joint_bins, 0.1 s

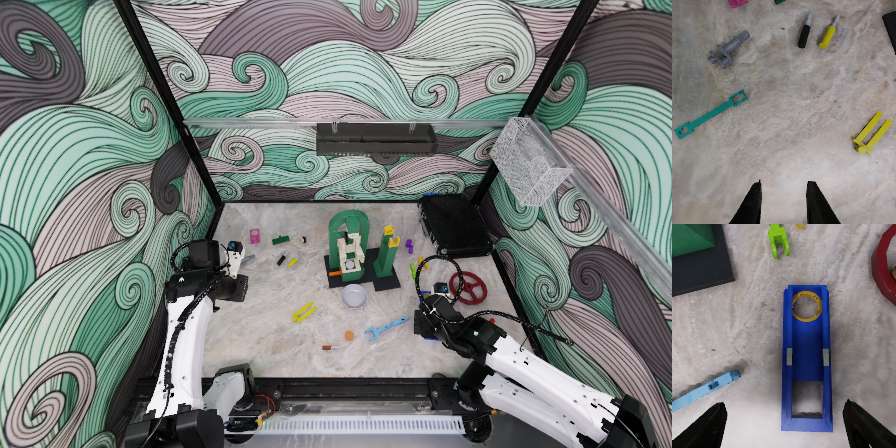R joints 40 47 27 -44 22 40, 186 -227 78, 56 -2 -83, -7 -100 -3, 81. L joints 11 59 59 -64 9 17, 235 324 189, 46 -6 -89, -14 -99 0, 31. Camera -126 57 887, 64 0 -76, 0 -100 0

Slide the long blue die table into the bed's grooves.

126 127 126 127 126 128 226 128 128 128 128 128 128 87
